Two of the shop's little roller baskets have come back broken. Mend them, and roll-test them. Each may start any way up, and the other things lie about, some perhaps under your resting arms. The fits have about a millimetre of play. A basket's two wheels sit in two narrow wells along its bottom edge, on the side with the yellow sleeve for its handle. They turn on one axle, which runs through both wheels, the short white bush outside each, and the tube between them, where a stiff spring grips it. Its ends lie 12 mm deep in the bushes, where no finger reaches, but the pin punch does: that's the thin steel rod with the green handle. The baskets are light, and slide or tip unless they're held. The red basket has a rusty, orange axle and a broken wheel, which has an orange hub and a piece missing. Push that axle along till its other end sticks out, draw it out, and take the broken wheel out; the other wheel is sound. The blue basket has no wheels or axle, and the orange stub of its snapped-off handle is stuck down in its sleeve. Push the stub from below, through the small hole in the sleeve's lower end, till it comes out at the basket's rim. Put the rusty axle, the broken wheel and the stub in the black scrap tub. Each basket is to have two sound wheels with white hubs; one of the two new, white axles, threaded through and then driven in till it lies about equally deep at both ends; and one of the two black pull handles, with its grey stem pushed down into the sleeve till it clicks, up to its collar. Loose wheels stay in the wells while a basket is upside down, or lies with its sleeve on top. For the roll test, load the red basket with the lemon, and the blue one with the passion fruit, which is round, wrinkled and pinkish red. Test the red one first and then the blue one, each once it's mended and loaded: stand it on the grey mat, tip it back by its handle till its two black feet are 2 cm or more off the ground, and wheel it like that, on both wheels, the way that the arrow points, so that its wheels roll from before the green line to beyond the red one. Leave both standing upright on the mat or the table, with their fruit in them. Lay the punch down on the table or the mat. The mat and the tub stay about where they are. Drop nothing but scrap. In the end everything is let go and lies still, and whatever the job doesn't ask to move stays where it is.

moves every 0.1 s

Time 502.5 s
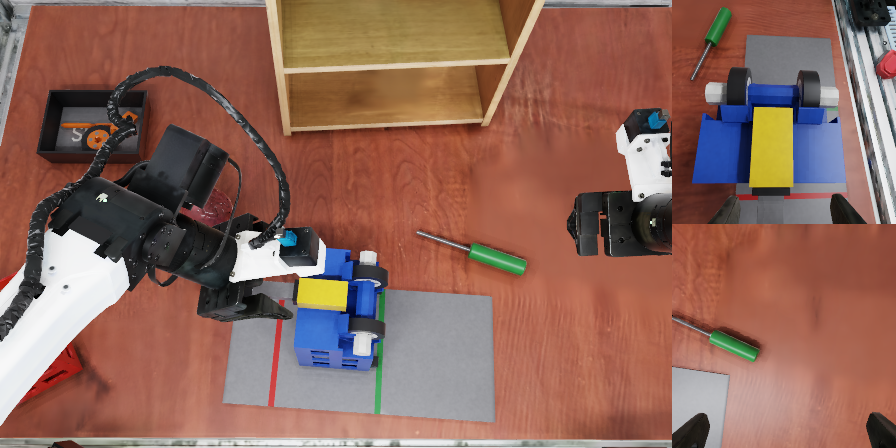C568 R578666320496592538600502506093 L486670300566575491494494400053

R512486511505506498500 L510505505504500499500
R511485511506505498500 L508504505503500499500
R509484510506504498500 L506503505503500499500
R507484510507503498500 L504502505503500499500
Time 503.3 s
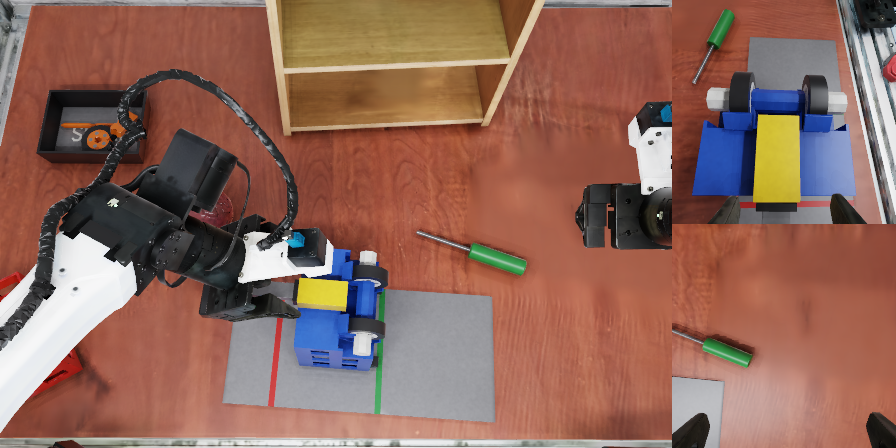C568 R580665322499592540600500502093 L488672301567574493494495400053

R503491505504501499500 L502499502
R501493503 L501499502
R501495502
R501497501
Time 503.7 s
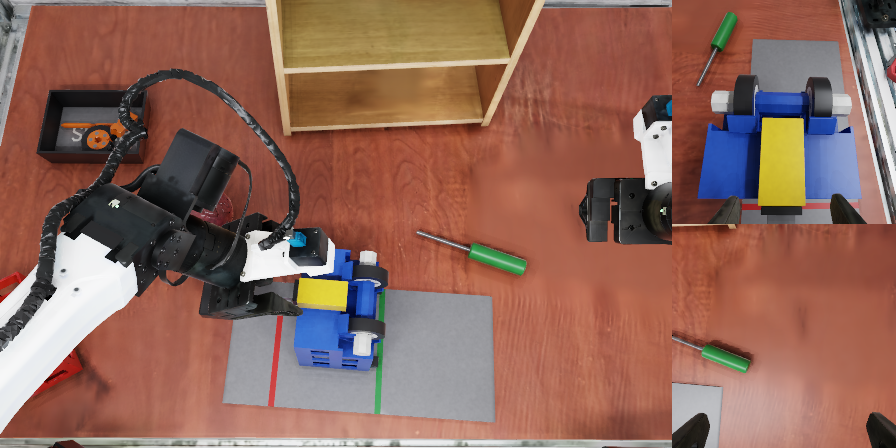C568 R581663323500591542600500501093 L489671302567574494494497400053

hold
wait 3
L503503499
L506505499501501500500
L509508499
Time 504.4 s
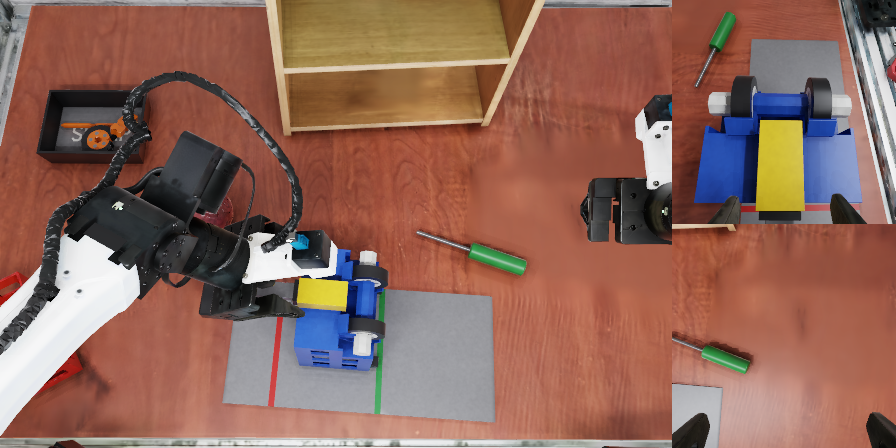C568 R581663323500590543600500501093 L489672301567574493493497400053

L510508501502501499500
L510509502
L510509503
L511509503502500499500
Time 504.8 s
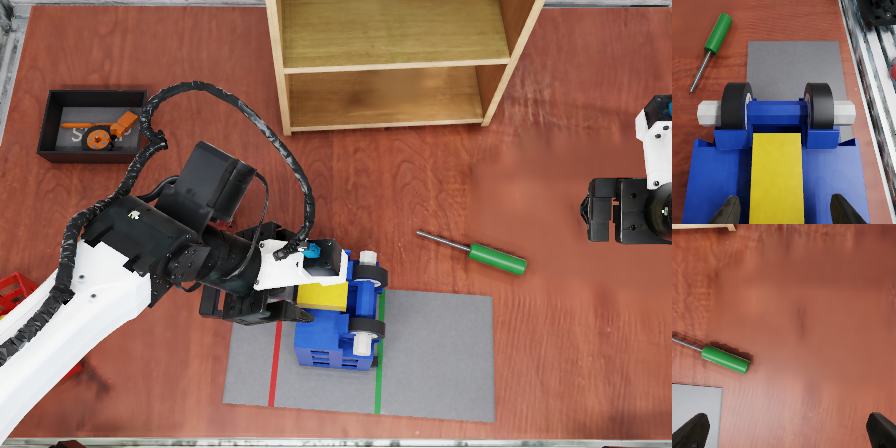C568 R581663323500590543600500501093 L492675300567574493492498400053

L510508504
L508507504
L508506504
L508506503501500498500
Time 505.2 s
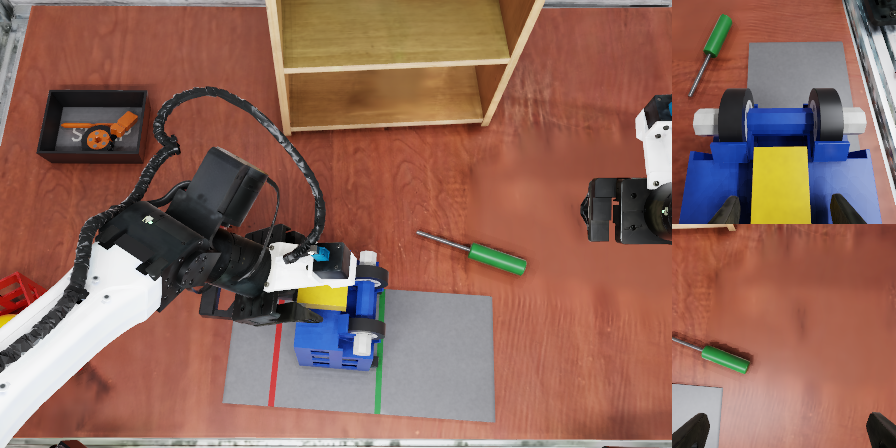C568 R581663323500590543600500501093 L494677301567574494492500400053

L508506502
L506505502
L505502502
L503501502
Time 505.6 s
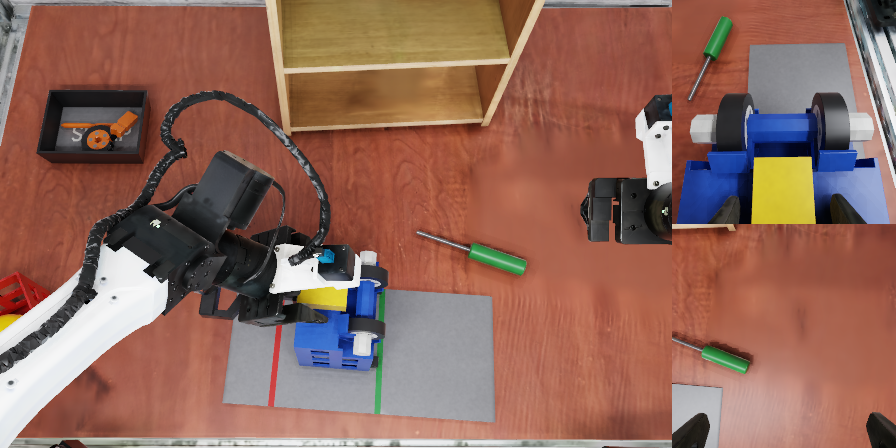C568 R581663323500590543600500501093 L496678301568573495492500400053

L502501501
L502501501
L502501500
hold
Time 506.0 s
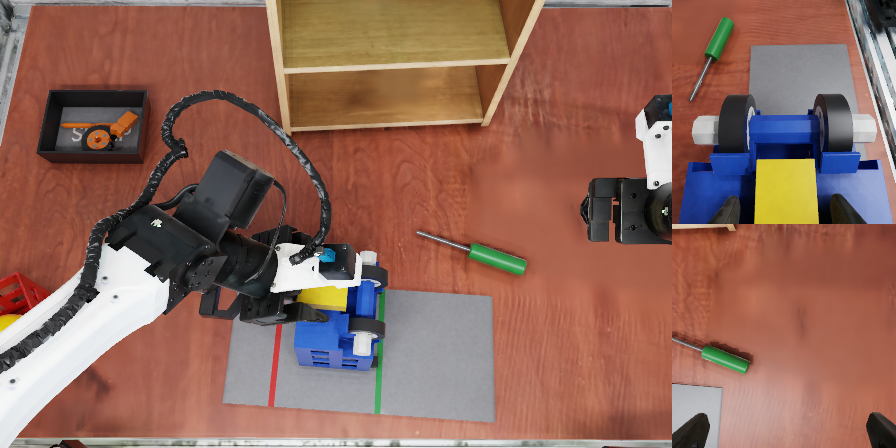C568 R581663323500590543600500501093 L496678301568573495492501400053

hold
hold
hold
hold
L500500500500500500460
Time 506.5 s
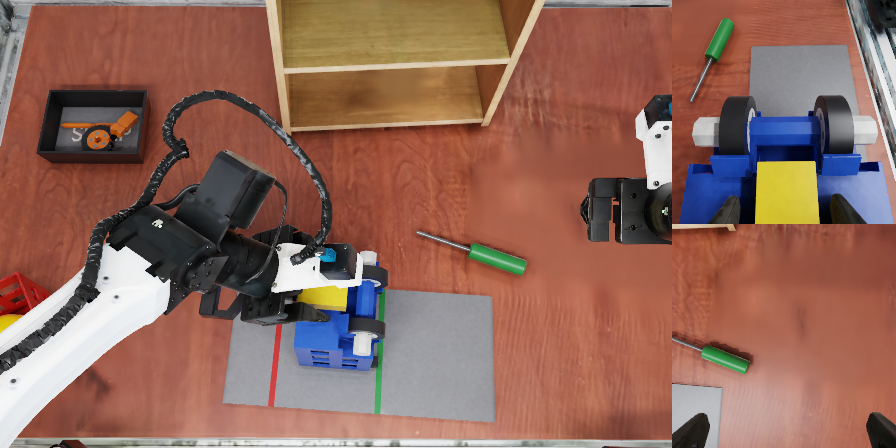C568 R581663323500590543600500501093 L496678302569573495492501400043

L500500500500500500460
L499501499500500500467
L499501499500500501472
L499501499500500501472
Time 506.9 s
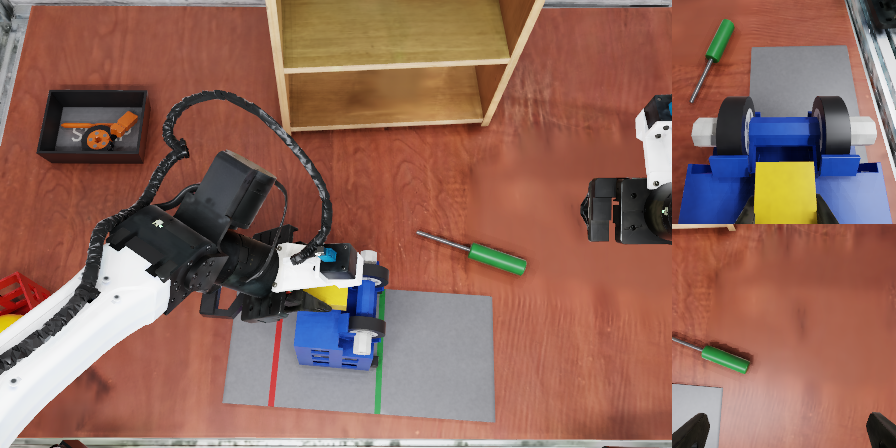C568 R581663323500590543600500501093 L496678302569573495492501400030

L499501500500500500472
L499487499
L499474499
L498461499495496501490
L498449499491491501490
L500445501488486499490
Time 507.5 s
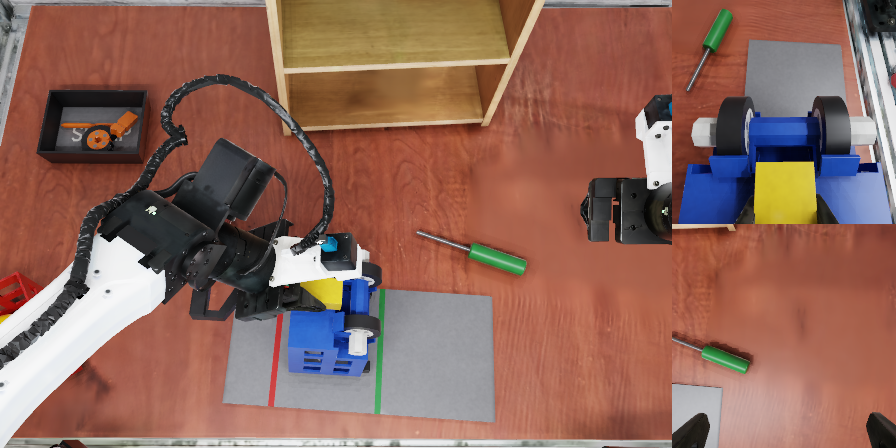C568 R581663323500590543600500501093 L495673301564576493497493400030

L500448501486483498490
L499455499484482498490
L498459499483481498490
L499461500483480498490
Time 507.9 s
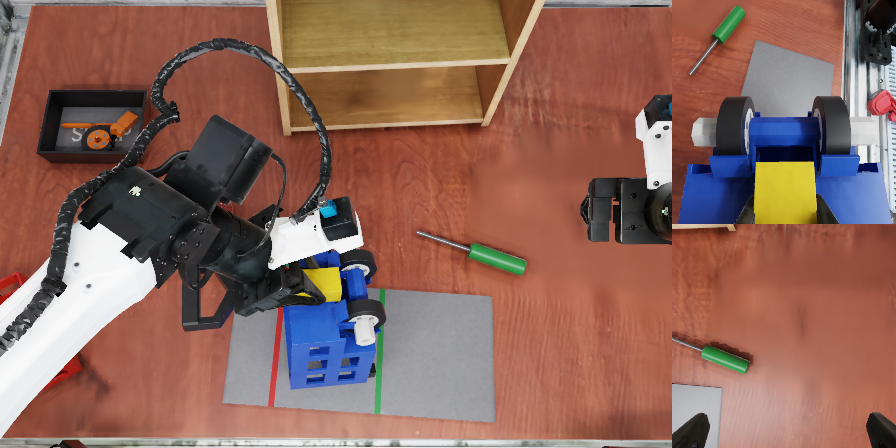C568 R581663323500590543600500501093 L494665300563577491515476404030

L499463501483480498490
L499466501483479498490
L499469502483479498490
L498471502483479498490
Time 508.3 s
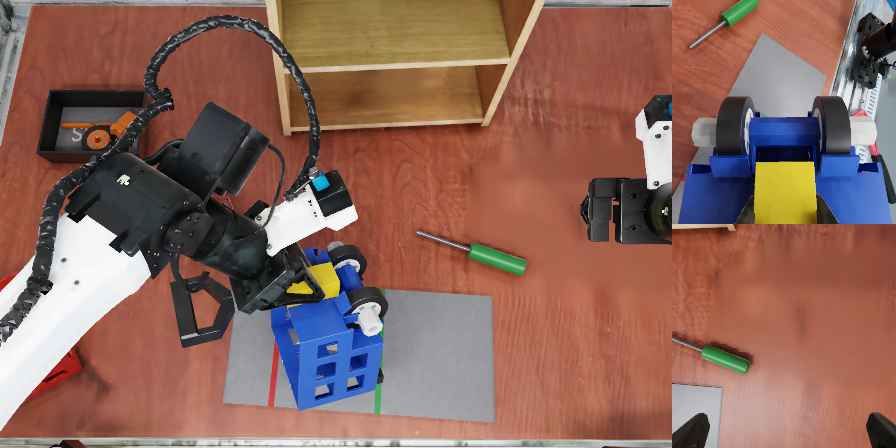C568 R581663323500590543600500501093 L493660299561578489535461415030

L499471503483479498490
L499473503483479497490
L499474503483478497490
L499475502483478497490
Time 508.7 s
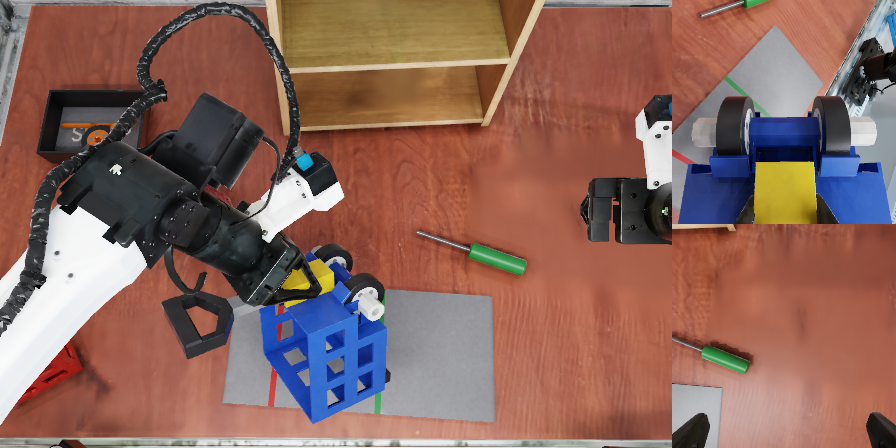C568 R581663323500590543600500501093 L491659299560579488554449433030

L499474502482479497490
L500475502483479497490
L500477501482479497490
L500479500482479496490
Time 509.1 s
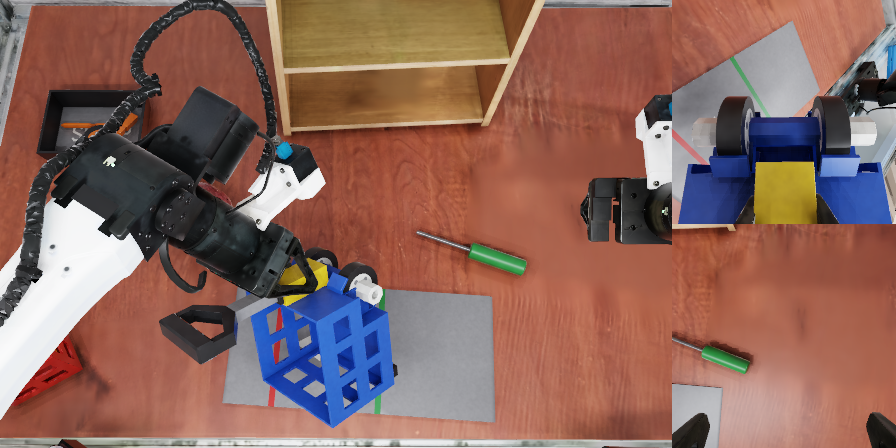C568 R581663323500590543600500501093 L489658299559580487568442456030

L500480500482479496490
L501480500482479496490
L502481499481479495490
L502483498481479495490
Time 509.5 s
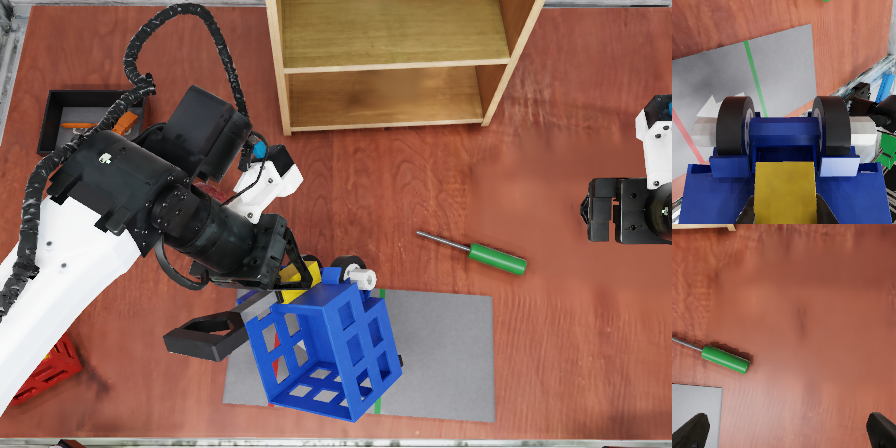C568 R581663323500590543600500501093 L488658299559580486578440481030

L502485498480479495490
L502488496480479495490
L502491495479479495490
L502493494478479494490
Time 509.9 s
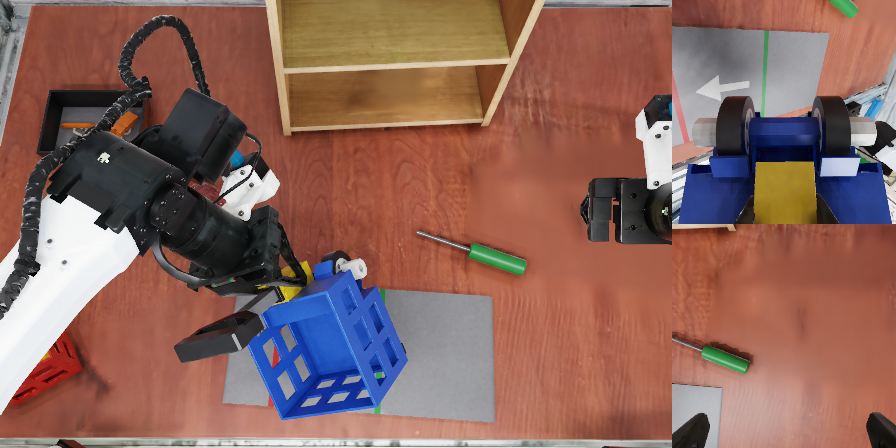C568 R581663323500590543600500501093 L486661298558580485582443509030

L503491496479479493490
L503491497480479493490
L504491497481479493490
L505492497481479493490
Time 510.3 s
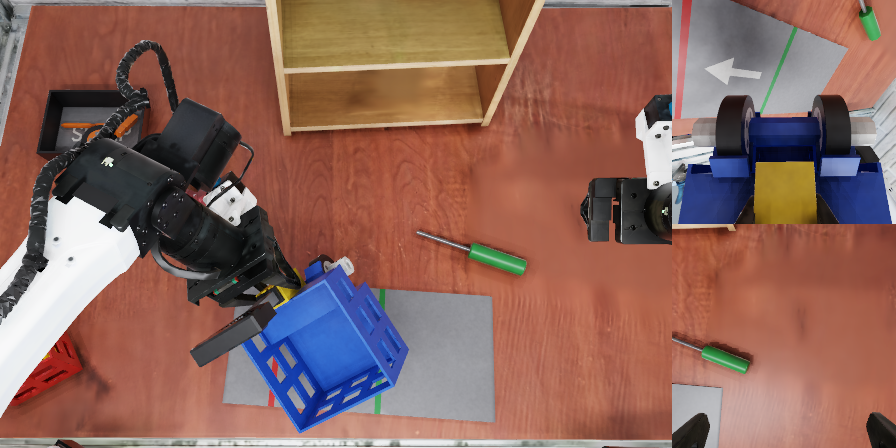C568 R581663323500590543600500501093 L485665298558580482579451537030

L505492497481479493490
L504493497481479492490
L504494497481479492490
L504495497481478492490
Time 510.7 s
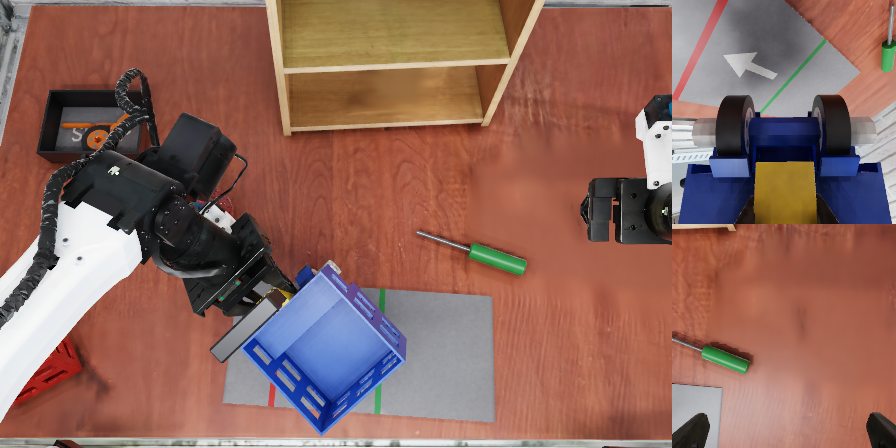C568 R581663323500590543600500501093 L483671297559579480570463561030

L505495497481478492490
L506496498482478492490
L506496498482479492490
L506499499482479492490
